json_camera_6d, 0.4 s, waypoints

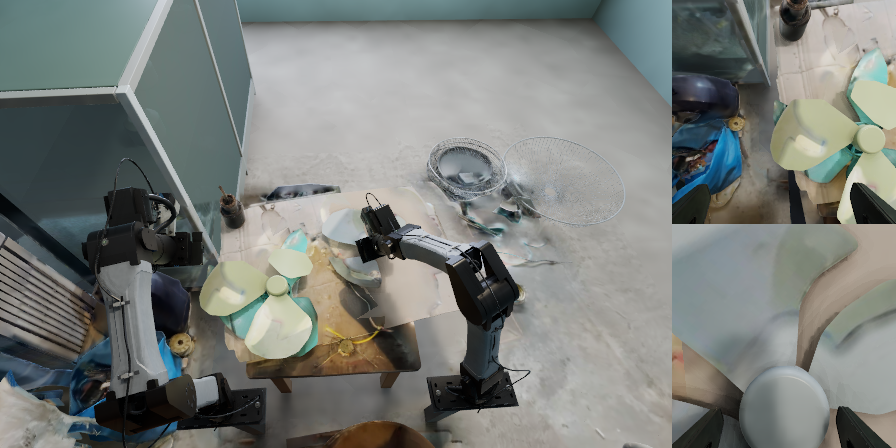R 109 68 1095, -19 11 97, 92 -33 22, 74. L -342 60 789, -3 11 99, 100 -6 3, 92. Camera 987, -1 -56 -83
{"right": {"position": [0.109, 0.068, 1.095], "rotation": [-0.344, -0.938, 0.042, 0.919, -0.327, 0.220], "gripper": 0.074}, "left": {"position": [-0.342, 0.060, 0.789], "rotation": [-0.062, -0.992, 0.110, 0.998, -0.059, 0.034], "gripper": 0.092}}

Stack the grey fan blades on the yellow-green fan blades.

{"right": {"position": [0.108, 0.071, 1.101], "rotation": [-0.347, -0.936, 0.053, 0.919, -0.328, 0.219], "gripper": 0.074}, "left": {"position": [-0.342, 0.060, 0.789], "rotation": [-0.062, -0.992, 0.109, 0.998, -0.059, 0.034], "gripper": 0.092}}
